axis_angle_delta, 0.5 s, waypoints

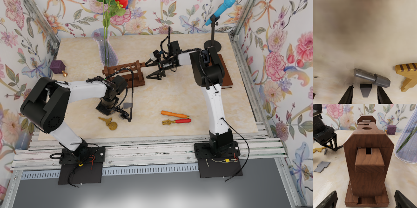R 421 2 73, -19 97 -17, 98 19 0, 77. L 232 214 16, 16 30 -94, -87 50 1, 36. Camera -191 -34 829, 47 -1 -88, -4 -100 -1

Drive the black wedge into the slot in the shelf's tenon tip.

right position: 0.1 -0.6 0.4; rotation: -0.79 -0.30 -0.54 1.8; gripper: 7.8
left position: 0.0 0.0 -0.2; rotation: 0.21 0.83 -0.52 0.7; gripper: 0.0
